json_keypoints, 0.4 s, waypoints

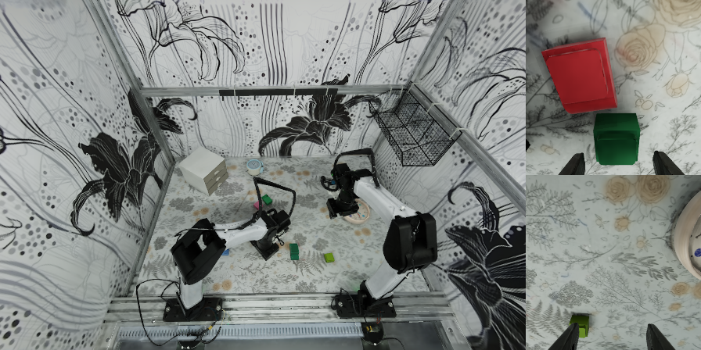R 304 -253 126, -1 -1 -100, 17 -98 1, 53. L 193 51 37, -2 1 -100, -78 -63 1, 49. Camera -119 54 906, 64 0 -77, -2 -100 -1
{"right": {"points": [304.7, -251.7, 245.7, 297.4, -216.5, 125.5, 310.0, -288.5, 125.9]}, "left": {"points": [194.9, 49.5, 156.6, 165.9, 29.5, 36.9, 219.3, 72.5, 36.4]}}

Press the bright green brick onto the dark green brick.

{"right": {"points": [304.4, -252.3, 246.1, 296.4, -216.1, 126.1, 309.5, -289.4, 126.1]}, "left": {"points": [197.8, 48.3, 141.1, 170.2, 27.1, 21.4, 223.0, 69.8, 20.9]}}
